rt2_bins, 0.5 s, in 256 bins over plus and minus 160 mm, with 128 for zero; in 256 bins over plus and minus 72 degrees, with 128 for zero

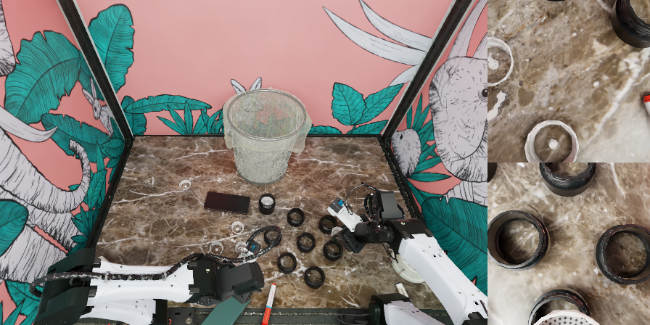R 227 -226 110, 37 38 -85, 69 -73 -3, 43. L 109 64 84, 42 -32 -85, -59 -81 1, 60. Camera -141 64 890, 64 0 -77, 1 -100 0

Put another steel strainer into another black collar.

0 130 129 124 128 128 129 255 124 125 109 133 137 142 87
